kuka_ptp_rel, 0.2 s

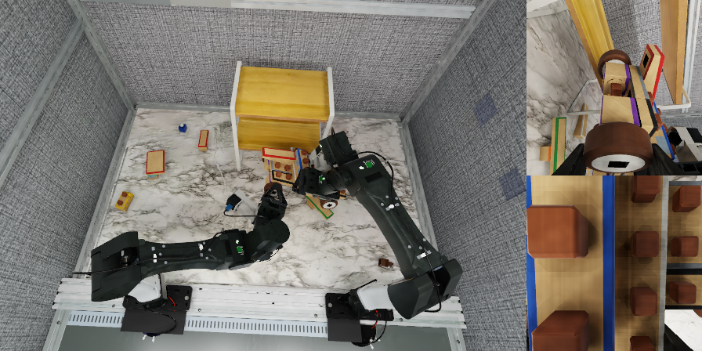R joints 25 84 86 -69 -17 30, 274 -117 237, 20 42 -88, 2 -90 -43, 63. L joints -71 89 55 11 -60 -97, 263 -28 236, 97 -17 -20, 15 -26 95, 51. Camera -91 0 981, 48 0 -88, 4 -100 2

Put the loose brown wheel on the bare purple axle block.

R: PTP_REL {A1 -0.05, A2 0.01, A3 -0.04, A4 0.06, A5 -0.02, A6 -0.05}
R: GRIP(22.2)
L: PTP_REL {A1 -0.19, A2 -0.01, A3 -0.02, A4 -0.09, A5 -0.19, A6 -0.15}
L: GRIP(10.4)
